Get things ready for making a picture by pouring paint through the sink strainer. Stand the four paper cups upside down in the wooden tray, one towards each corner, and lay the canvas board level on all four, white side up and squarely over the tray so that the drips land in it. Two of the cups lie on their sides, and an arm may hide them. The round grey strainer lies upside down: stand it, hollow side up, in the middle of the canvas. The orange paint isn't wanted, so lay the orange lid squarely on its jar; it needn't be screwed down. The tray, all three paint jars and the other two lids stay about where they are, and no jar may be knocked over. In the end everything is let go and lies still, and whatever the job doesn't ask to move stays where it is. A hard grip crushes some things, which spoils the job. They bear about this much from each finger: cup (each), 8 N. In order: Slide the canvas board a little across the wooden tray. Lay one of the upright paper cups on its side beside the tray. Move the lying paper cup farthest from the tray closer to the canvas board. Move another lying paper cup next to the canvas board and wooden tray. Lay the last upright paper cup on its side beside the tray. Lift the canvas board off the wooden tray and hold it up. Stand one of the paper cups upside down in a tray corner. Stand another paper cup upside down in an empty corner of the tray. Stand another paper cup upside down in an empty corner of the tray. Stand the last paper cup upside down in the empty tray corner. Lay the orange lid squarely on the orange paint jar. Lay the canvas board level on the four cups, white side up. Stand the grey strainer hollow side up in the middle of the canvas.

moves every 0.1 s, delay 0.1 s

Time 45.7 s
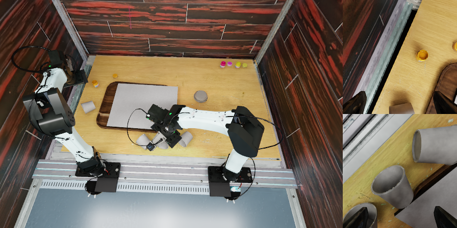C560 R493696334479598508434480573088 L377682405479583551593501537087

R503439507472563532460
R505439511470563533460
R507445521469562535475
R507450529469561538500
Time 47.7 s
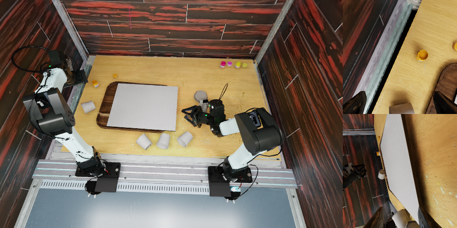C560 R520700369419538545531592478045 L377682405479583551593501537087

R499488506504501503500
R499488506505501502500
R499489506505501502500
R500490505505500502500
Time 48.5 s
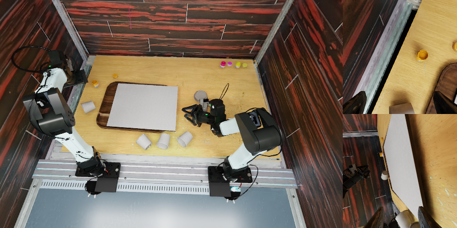C560 R520698370419536546529593479045 L377682405479583551593501537087

R499496501
R499497501
R499498501
hold
hold
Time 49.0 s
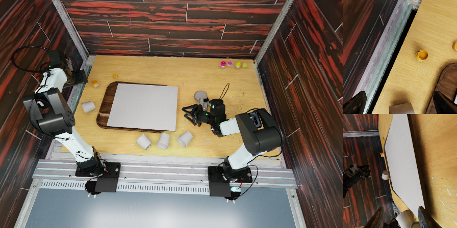C560 R520697370419535547529594480045 L377682405479583551593501537087

R497503504502500500500
R495506506503500501500
R491518510504501501500
R486528512504501501500
R485529512505502501500
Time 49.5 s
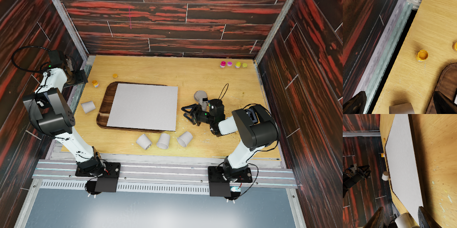C560 R519698371418533547528594482045 L377682405479583551593501537087

R486521514507503502500
R491513510504503502500
R494511505499502500500
R497507501497502500500
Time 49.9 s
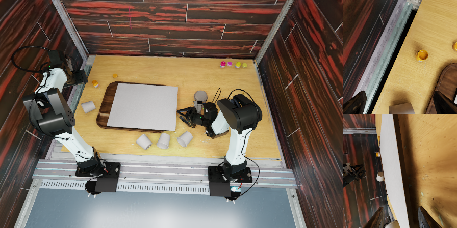C560 R514708373418533546529594484045 L377682405479583551593501537087

R499508499496502499500
R501510498495503499500
R501510498495503499500
R501510498496502499500
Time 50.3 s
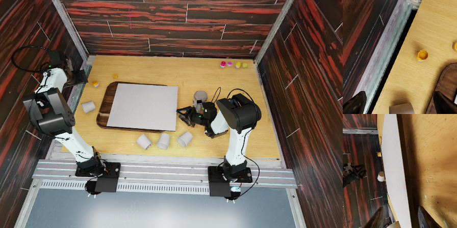C560 R513708374417532546528595485045 L377682405479583551593501537087

R501510498496502499500
R502509498496502499500
R502507498497502499500
R501505498
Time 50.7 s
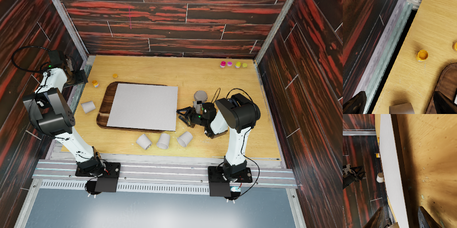C560 R513709374418533547528594482045 L377682405479583551593501537087

R501504498
R501503498
R501501498
hold
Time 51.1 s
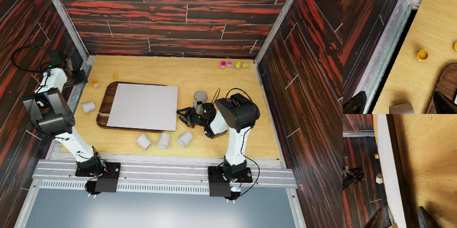C560 R513710374419534547529594481045 L377682405479583551593501537087

hold
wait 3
R498500501
R496501503
R489503507500500499500
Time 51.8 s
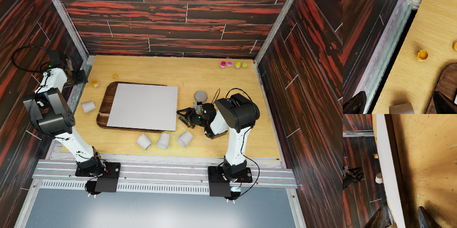C560 R513711373419535547529594480045 L377682405479583551593501537087

R483504510
R479505515499501499500
R480509516497502498500
R482505514498502499500
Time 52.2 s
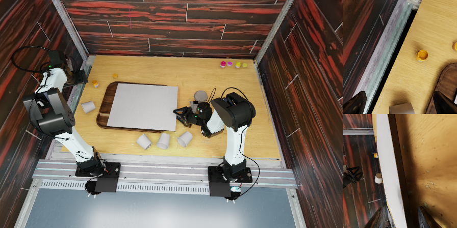C560 R508711376418535546530594482045 L377682405479583551593501537087

R482499512499501501500
R488498508
R493499506
R498498505501501501460
